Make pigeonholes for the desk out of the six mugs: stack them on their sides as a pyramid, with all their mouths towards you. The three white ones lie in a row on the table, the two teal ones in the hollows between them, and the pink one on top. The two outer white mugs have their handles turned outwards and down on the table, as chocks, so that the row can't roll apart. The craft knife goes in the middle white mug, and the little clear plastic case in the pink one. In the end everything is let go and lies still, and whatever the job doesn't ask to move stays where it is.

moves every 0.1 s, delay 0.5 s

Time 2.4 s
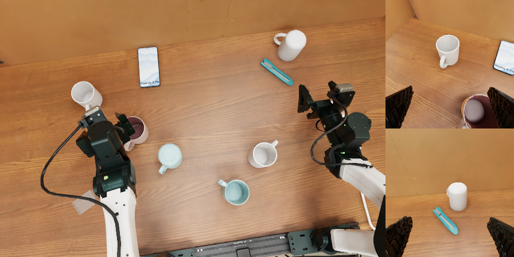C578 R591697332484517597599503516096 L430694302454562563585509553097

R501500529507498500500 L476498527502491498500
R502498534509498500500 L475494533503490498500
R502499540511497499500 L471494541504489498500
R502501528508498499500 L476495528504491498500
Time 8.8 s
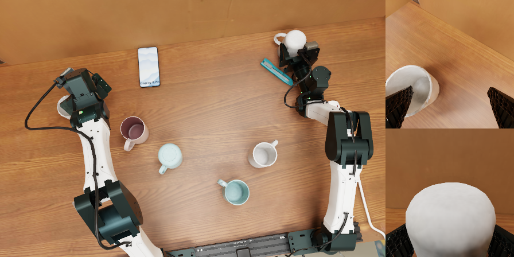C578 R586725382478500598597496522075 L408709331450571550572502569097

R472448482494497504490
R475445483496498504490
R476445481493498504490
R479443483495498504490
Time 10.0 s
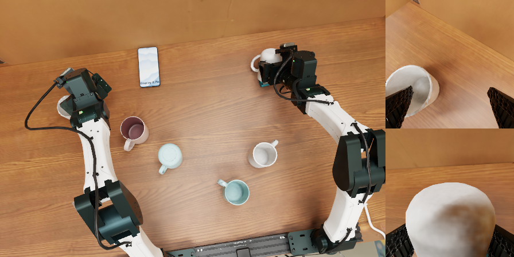C578 R561724359470562573595513528075 L408709331450571550572502569097

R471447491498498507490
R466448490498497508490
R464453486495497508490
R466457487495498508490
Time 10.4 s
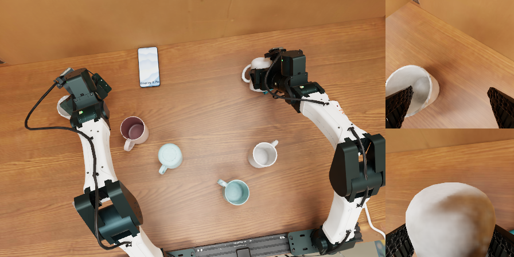C578 R553725350469574560594517528075 L408709331450571550572502569097

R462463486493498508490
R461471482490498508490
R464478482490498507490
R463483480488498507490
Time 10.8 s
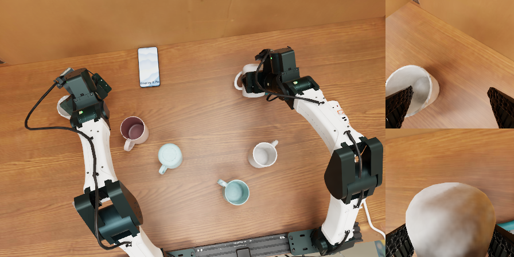C578 R545721343468583547594521527075 L408709331450571550572502569097

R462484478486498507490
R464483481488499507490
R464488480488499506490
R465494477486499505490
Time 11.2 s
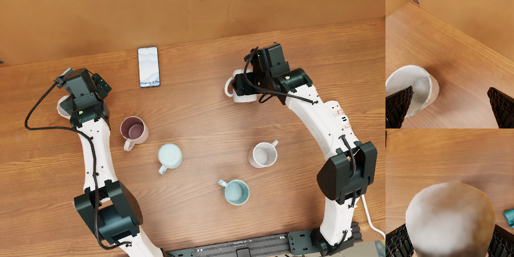C578 R535717335466588534593526527075 L408709331450571550572502569097

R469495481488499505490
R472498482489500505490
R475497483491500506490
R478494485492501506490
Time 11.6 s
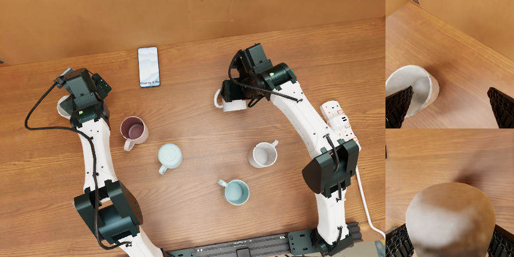C578 R526718327467593516593529523075 L408709331450571550572502569097

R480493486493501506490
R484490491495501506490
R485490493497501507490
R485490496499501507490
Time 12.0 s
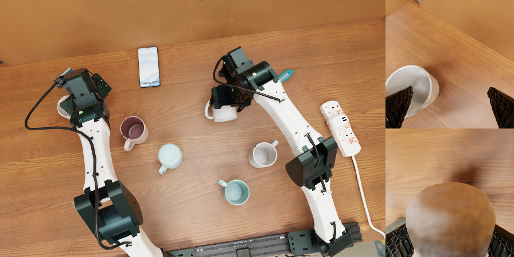C578 R519723319469595501593530520075 L408709331450571550572502569097

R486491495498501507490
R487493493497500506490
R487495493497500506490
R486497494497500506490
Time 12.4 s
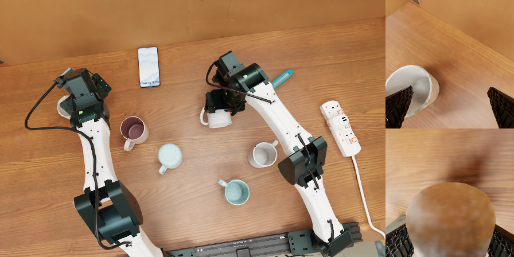C578 R516726316469595496593531519075 L408709331450571550572502569097

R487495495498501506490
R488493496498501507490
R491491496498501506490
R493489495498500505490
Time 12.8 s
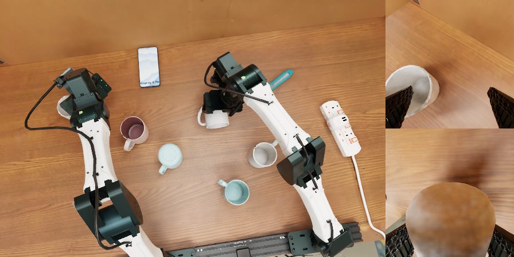C578 R514726315467594495593533518075 L408709331450571550572502569097

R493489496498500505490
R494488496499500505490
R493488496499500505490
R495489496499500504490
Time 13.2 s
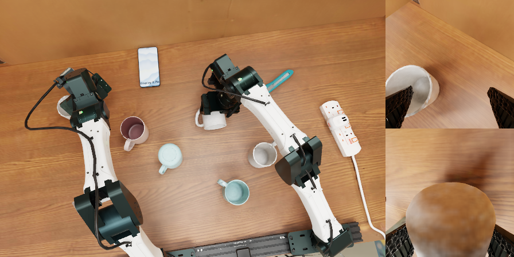C578 R512728315466594494592534518075 L408709331450571550572502569097

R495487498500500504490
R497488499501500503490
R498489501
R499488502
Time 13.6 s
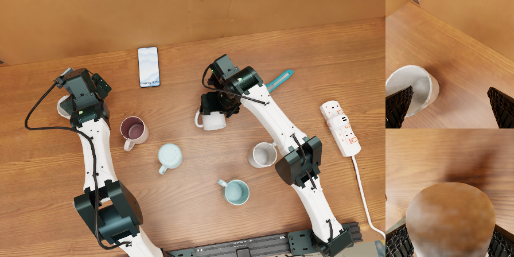C578 R512729314465593493592536517075 L408709331450571550572502569097

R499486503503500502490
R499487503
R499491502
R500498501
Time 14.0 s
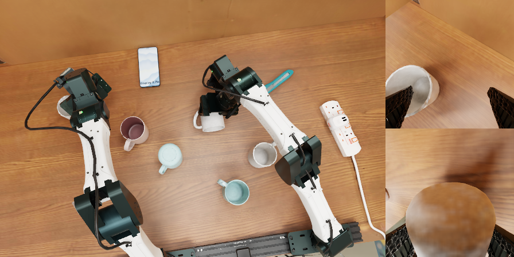C578 R511729313463593491591538516075 L408709331450571550572502569097

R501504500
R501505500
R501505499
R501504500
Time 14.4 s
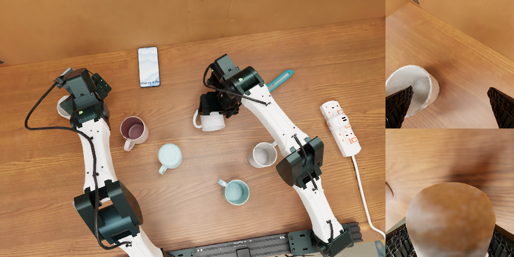C578 R510725314462592493590539518075 L408709331450571550572502569097

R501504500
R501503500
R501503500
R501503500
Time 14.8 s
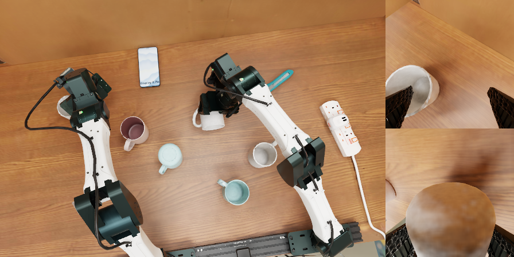C578 R510725314461592493590539518075 L408709331450571550572502569097

R501503500
R502509501499500502490
R503514501499499504490
R504511499498499504490
R504501500499499504490
R501494504502500504490
R501493505502500504490
R502494505502500503490
R501495503
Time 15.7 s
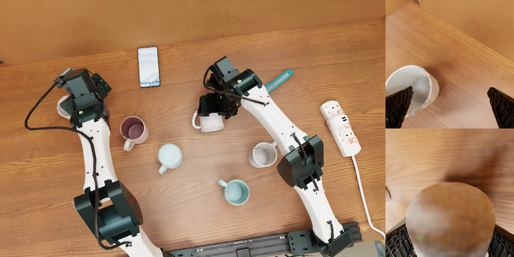C578 R510732312461592490590540517075 L408709331450571550572502569097

R501498501
R500499500500500501490
hold
R502499502
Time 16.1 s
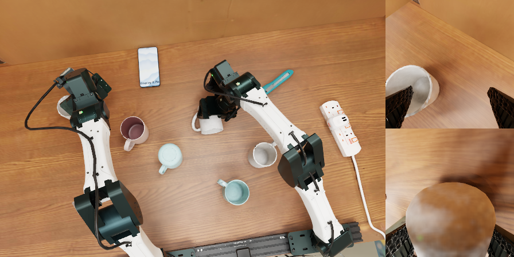C578 R509733312459591490589542518075 L408709331450571550572502569097

R503499502
R503499502
R503499502
R503499502
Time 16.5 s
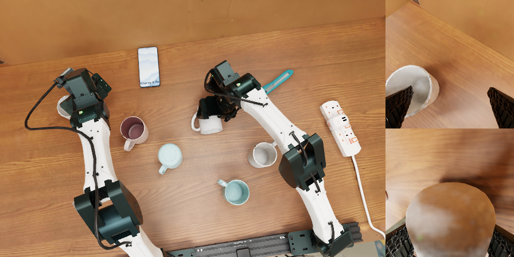C578 R509733312458590491588543518075 L408709331450571550572502569097

R502499502
R501499501
hold
R500499501500500501520 L499499498497504499500
R501499501500500501520 L498499497494507498500
R501499501500500500517 L497497498493510498500
R502500502 L496496500493512498500
R504502502 L498497501493514497500
R504503502500501498500 L498497503494515497500
R507495501 L499497503495516497500
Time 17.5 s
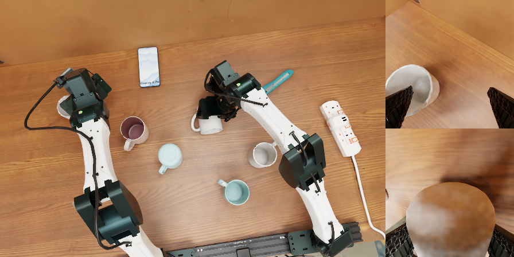C578 R508733312456589490588545518094 L408709330451573548573503568097

R508486503 L499497503495516497500
R512473506 L499497502495517497500
R515465509 L499497502496517497500
R513472508 L501498502498513497500
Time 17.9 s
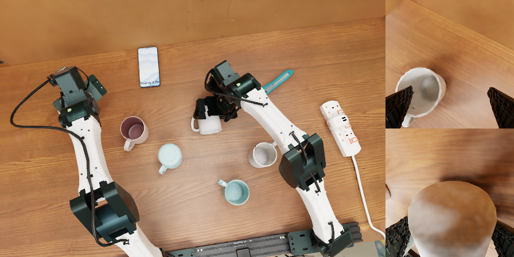C578 R508733312456589490587545518094 L405708329457578546579507561097

R516473506500502499500 L501499501498514497500
R522476499495504496500 L502498500497515497500
R524483495491510494500 L500497498497516496500
R523494494489515494500 L498497497498517496500
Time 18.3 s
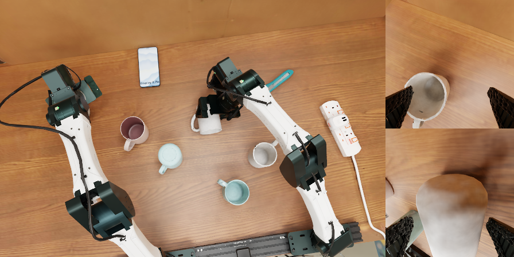C578 R511727311458590488588544516094 L404707328465581546585508552097

R523501486485519492500 L495493495499517498500
R524497480484522491500 L493490493500518498500
R525492475484523491500 L492486491500519499500
R527490472483524490500 L491485490501519500500
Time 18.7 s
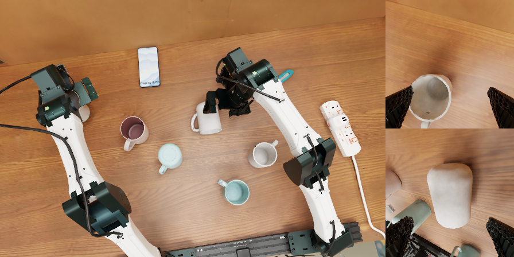C578 R518714312459590487590543511094 L403707327473585546591507541097

R529490470484523490500 L492486488501519500500
R530492469484521490500 L494488487501518500500
R525496474487517492500 L497491491501515500500
R525496475488516492500 L499497492501514499500
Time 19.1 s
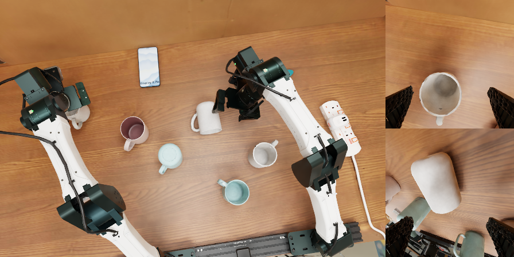C578 R525712306463591480593535488094 L399704323481586547596506528097

R528496472487516491500 L501503492501513499500
R529495472488516492500 L501506492501512498500
R531492474490516492500 L504511495500510497500
R533491473491516492500 L507511500501507497500
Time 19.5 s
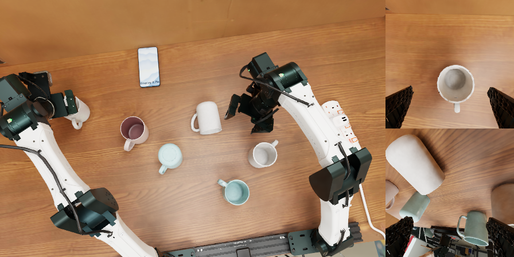C578 R533707298465591477591527468094 L395700318486586548598506517097

R534491473492516492500 L510516504500506496500
R526496480493512492500 L512515503500505496500
R522507481492511492500 L513514505500505495500
R520518481491510492500 L515518504499504494500
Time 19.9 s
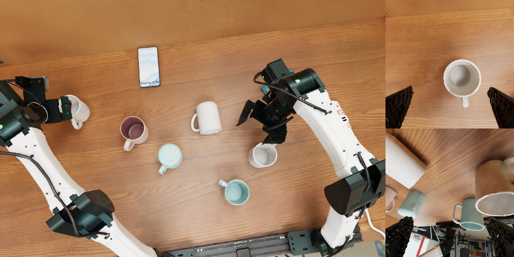C578 R541703291466590474586518452094 L393700315490586549599507508097

R521522481491510492500 L515516506500504494500
R516517488494508493500 L515516505499504495500
R509517492495505494500 L514516504499504495500
R503520495496503495500 L514517504499504495500
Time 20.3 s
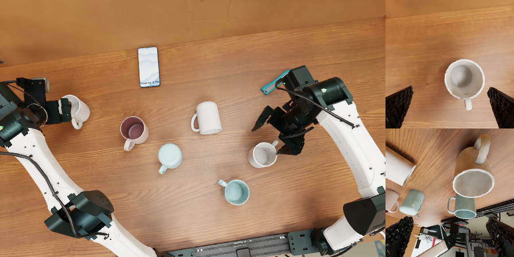C578 R550696283465590474578513439094 L392704316491586550600507506097

R502522495495502496500 L515517504499504494500
R501521494495501496500 L516517504499504494500
R501520494494501496500 L515516504499504494500
R500521494494501497500 L515515505499504495500
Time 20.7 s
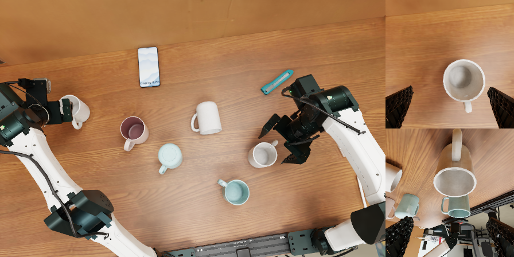C578 R554699279466590472574507433094 L392705316492586550600506506097

R500522494494501497500 L516514505499504495500
R500522494493501497500 L515512505500504495500
R500519494493501497500 L515511505500504495500
R500517494494501497500 L516511504499503495500
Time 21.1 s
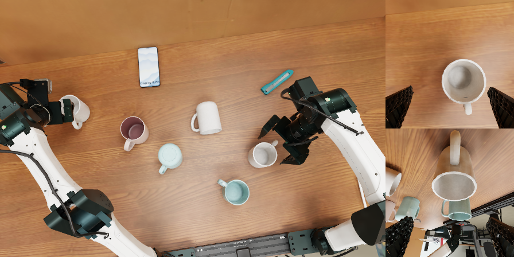C578 R554702278466590472572506431094 L393707317493586550600505505097

R500518495494500496500 L515511504499503495500
R501517494494500496500 L515511504499503495500
R501517495494500496500 L515511504499503495500
R501516495495500497500 L514510503499503496500
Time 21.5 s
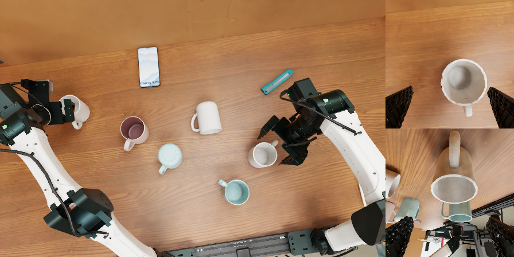C578 R554703278465589472572506431094 L393707317494586550600504505097

R500512497496500497500 L509507502500502497500
R500505498 L504502500
R500502499 L500497500
L499496500
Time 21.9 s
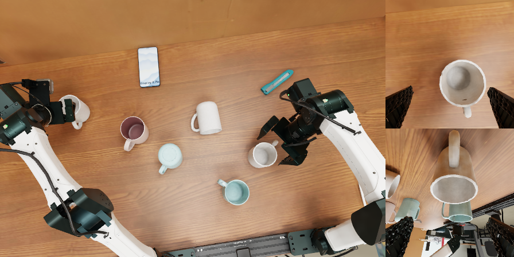C578 R554704278465589470571504430094 L394709317496586550600503504097

L498494500
L498494500
L498494500
L498495500
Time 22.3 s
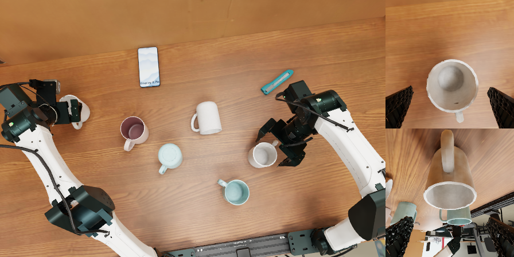C578 R554707277467588467571500430094 L397712318500587549600499502097

L498495500
L499495500
L499495500
R498510500 L499495500
